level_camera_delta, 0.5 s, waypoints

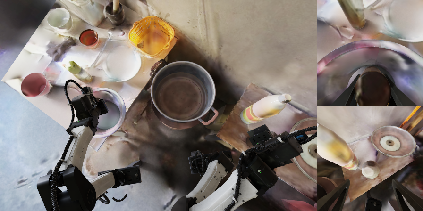R 394 619 0, 68 68 25, 42 -9 -90, 93. L -349 760 192, -18 81 57, 95 -2 32, 49. Camera 826, -5 97 23, 100 5 0

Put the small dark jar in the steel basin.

R500500500500500500501 L493534506500502502458
